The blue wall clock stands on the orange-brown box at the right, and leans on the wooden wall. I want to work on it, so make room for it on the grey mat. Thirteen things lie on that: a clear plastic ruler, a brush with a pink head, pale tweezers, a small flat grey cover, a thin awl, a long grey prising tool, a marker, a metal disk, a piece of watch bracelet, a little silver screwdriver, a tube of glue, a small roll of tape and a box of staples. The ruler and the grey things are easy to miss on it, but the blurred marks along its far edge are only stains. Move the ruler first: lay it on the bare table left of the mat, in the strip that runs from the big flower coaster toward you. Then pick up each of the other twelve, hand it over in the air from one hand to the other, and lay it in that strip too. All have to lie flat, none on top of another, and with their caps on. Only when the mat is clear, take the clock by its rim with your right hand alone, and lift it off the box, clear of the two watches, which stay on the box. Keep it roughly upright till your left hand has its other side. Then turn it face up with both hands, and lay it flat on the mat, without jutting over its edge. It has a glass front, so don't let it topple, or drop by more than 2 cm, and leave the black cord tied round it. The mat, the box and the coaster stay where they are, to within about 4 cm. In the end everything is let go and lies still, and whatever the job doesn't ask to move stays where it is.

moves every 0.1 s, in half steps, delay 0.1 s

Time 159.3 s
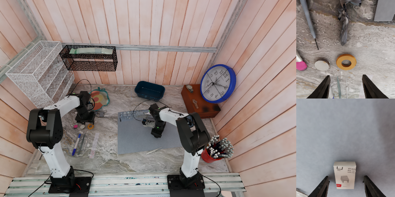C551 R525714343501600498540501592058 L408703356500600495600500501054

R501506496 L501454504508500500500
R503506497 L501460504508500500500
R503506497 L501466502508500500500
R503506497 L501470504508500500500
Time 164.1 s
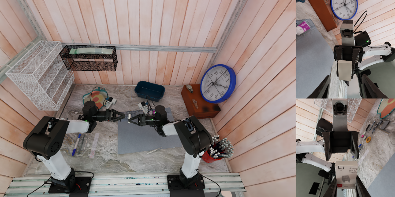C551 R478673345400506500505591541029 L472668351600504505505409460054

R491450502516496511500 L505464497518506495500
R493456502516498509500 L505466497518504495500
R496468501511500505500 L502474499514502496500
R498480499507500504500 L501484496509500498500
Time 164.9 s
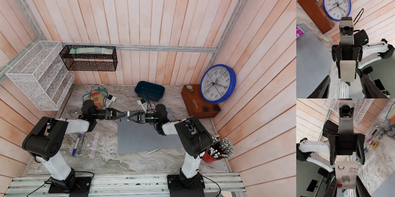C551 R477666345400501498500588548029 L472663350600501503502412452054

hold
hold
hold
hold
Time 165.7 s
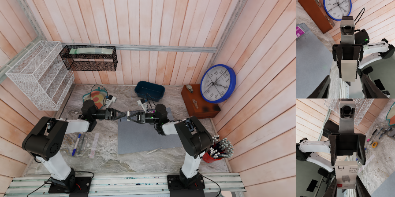C551 R477666345400500498500588548029 L472664350600501503502412452054

L510498501
L519496499
L523496500
L516498501
L513500504
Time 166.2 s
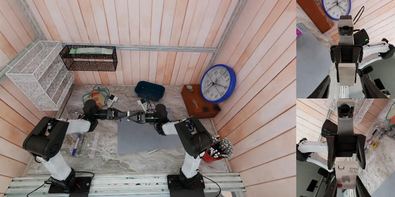C551 R477666345400500498500588548029 L476663350600501502502413452054

L513502504
L516502502
L512502503
L512504503
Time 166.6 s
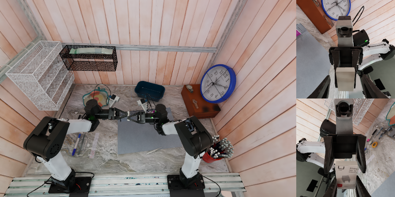C551 R477666345400501498500588548029 L478662350600501502502413451054

L511506505
L510506503
L505506504
L501510504
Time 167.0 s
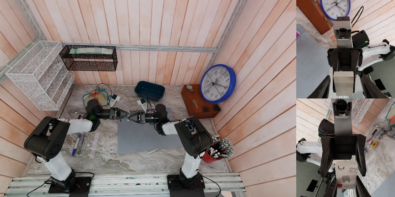C551 R477666345400501498500588548029 L479662350600501502502413451054

L501508504
L501508504
L501508502
L499508502
L499510502
L499510502
L499508502
L500508500
L500506500
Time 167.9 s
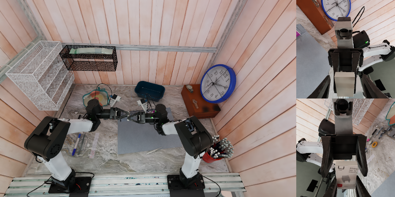C551 R477666345400501498500588548029 L479662350600501503502412452054

hold
hold
hold
hold
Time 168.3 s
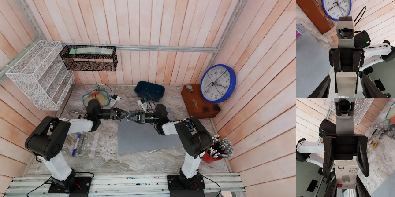C551 R477666345400501498500588548029 L479663350600501503502412452054

hold
L500500500498500499468
L500500500498500499468
L500500500500500500483
L500500500500500500494
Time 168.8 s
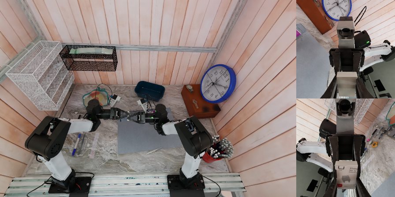C551 R477666345400501498500588548029 L479663350600501503502412452029

L500500500500500500494
L500500500500500500494
L500500500500500500504
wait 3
R500502500500500500514
R500500500500500500512
R500500500500500500508
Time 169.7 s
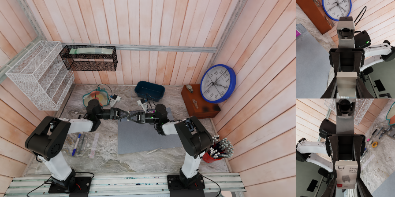C551 R477666345400501498500588548040 L479663350600501503502412452029

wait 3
R513502499 L482500499
R525502499 L463500500
R549504495507506491500 L431506501494490507500
R572508487515510484500 L404508502490478514500
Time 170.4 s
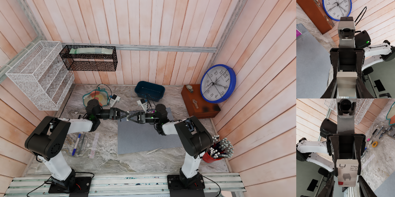C551 R480667345400503500502588548040 L473665352600503507506411455029

R588510475527514472500 L391510502485466525500
R589514465535512464500 L392512500482462532500
R584536453537508452500 L397536504477458543500
R582562446532506445500 L398560506469456551500
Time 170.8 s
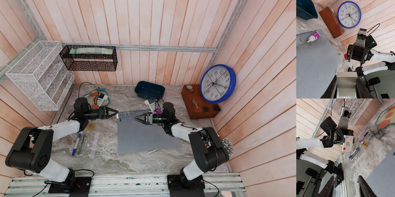C551 R491663342401513508515576563040 L458663354596515525524411461029

R578582439532500432500 L399574511462458566500
R576584437537494423500 L397574510461458578500
R574582432541482414500 L399580504458466590500
R574580430545472409500 L399590498454470597500
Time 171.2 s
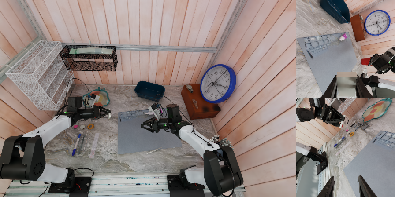C551 R501671335410542513536554576040 L445672359577549540559421483029

R571584425542460404500 L400604492448480602500
R569588420538452403500 L401618488441488604500
R566590423533444405500 L412624479435502604500
R566588429530438409500 L420618475434510602500
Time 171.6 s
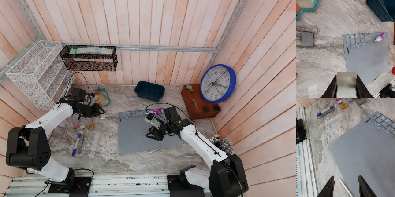C551 R509684324438578507531516594040 L431689365536590526592462505029

R562586443527432412500 L428612469439516589500
R557588454522428415500 L434606462445518576500
R551586467517426420500 L445588459460512551500
R546576476512424422500 L460570466474508532500
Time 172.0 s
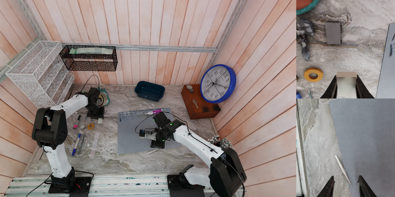C551 R514697316473596499496499600040 L425707364505600502600495503029

R539554488509430434500 L474544474487504517500
R533538495506438443500 L484536477491504510500
R532520497502460463500 L490532478492502506500
R529508494500478477500 L491530479491502504500
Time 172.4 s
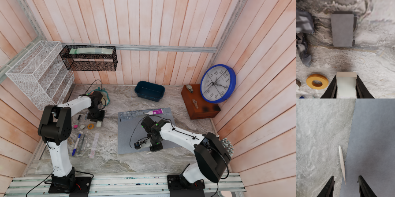C551 R515703316496600499468499595040 L423711363501600501600499502029

R527500491498490485500 L494522477491502504500
R522500490497494489500 L494514477491502504500
R518498487494496492500 L495510476491502504500
R516500486494498492500 L495508476489502503500
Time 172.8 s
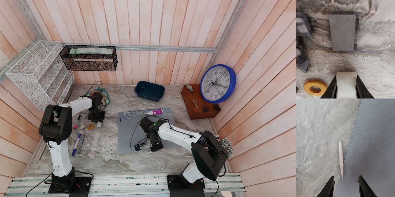C551 R516703317500600500464500593040 L423713364501600502600499502029

R514500487495498495500 L493508473489502503500
R510500493 L493508473489502503500
R505500495 L495508474489500503500
R503500497 L495506480491500504500
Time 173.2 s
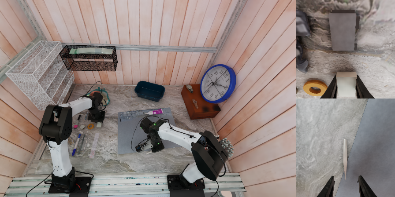C551 R518703316502600499463502593040 L423713363501600501600499502029

L496504486493500502500
L498502491
L499500496
L501500496
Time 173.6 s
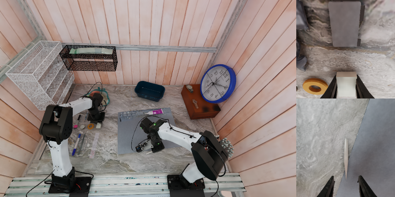C551 R518703315502600499463502593040 L422714362500600499600500502029

hold
hold
hold
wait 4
L498500506
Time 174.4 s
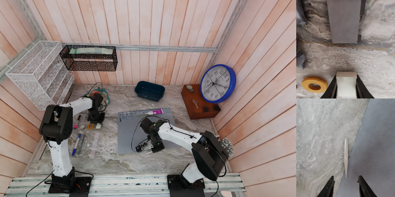C551 R518703315502600499463502593040 L422714360499600497600501501029

L500500506
L500500506
R496514501 L500498506502500499514
R494528500 L500498506502500499511
R494542500 L501496504502500499507
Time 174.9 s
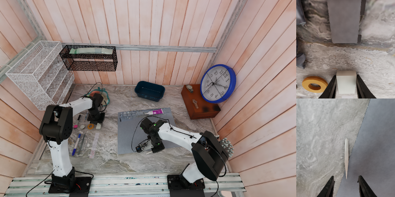C551 R518705315502600499463502593040 L422714360499600497600501501040

R493548502 L501496504
R493546502 L499488504
R491538504 L499480502
R490528505 L501460504
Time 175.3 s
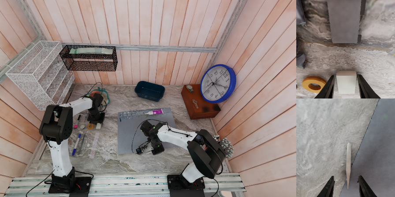C551 R518710314502600498463502593040 L422714360499600497600501501040

R492522506 L500444506
R495518503 L502436509
R496516501 L502436509507500498500
R498514499 L500438506507500498500
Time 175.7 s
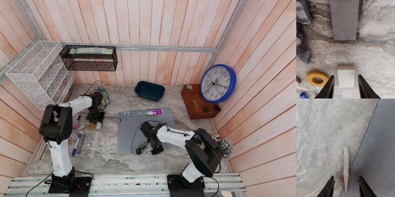C551 R518712315501600500463500593040 L422710360499600494600501501040

R498514499 L500436506507500498500
R499514498 L501436511509500498500
R501514498 L501438511511500499500
R501514496 L500440508509500498500
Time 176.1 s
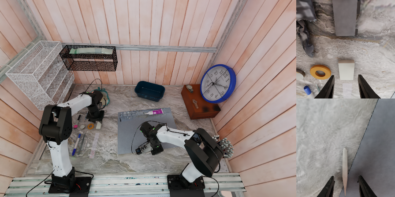C551 R517713315501600500463500593040 L422706360499600493600501501040

R501512496 L500440508509500498500
R501512498 L501442511511500497500
R501512498 L501448511511500497500
R501512498 L502454509511500497500
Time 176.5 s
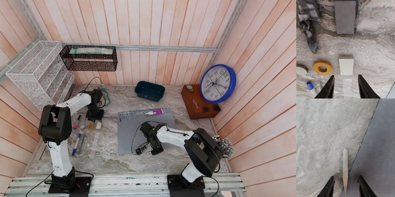C551 R517713315501600500463501593040 L422704360499600493600501501040

R501508498 L501458511511500497500
R499506498 L501458511511500497500
R499506498 L501458511511500497500
R499506498 L501458511511500497500
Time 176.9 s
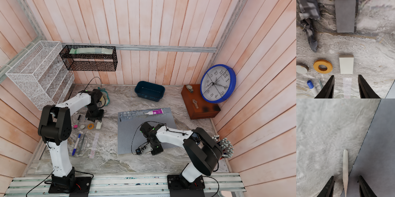C551 R517714315501600499463501593040 L422703360499600494600501501040

R499504498 L502464513511500497500
R501506498 L502476509507500498500
R501504498 L501494502
R501504498 L501504498
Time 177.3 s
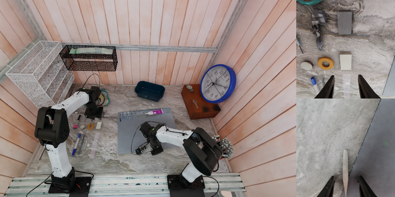C551 R517714315501600500463501593040 L422698362500600499600500501040

R501504498 L501506498
R501504498 L500506500
R501504498 L500506500
R501504498 L500506500
R499504498 L500506500
R501504498 L500506500
R501504498 L500506500
R501504498 L500506500
R501504498498502499466 L500506500
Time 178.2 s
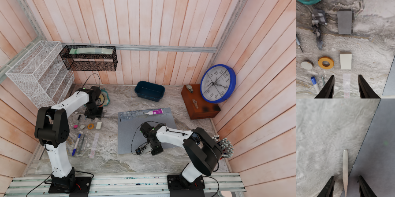C551 R517714315501600500463501593040 L422698361500600499600500501040

R501504498498502499466 L500506500
R505504491494500498483 L500506500
R508504486493500496500 L498506499
R508504486493500496500 L499506498
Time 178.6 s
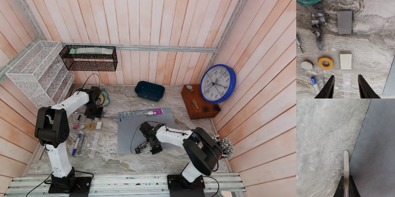C551 R516714317500600502464498593008 L422698361500600498600500501040

R508504486493500496500 L501504498
R508476488493500496500 L502492499510500488500
R507448490493500496500 L502482499519498476500
R499420498495512511500 L512458493533500457500
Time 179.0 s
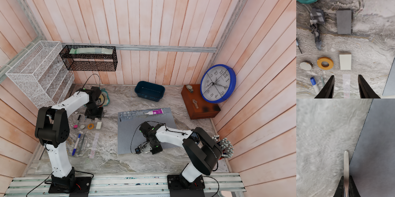C551 R518712315503600497464504593008 L423700359505600498600495501040

R481396515502526530500 L518422501549500443500
R466384530505546554500 L537396509563504433500
R457384540505560568500 L555388510566510427500
R445394547500564579500 L571396506563518424500
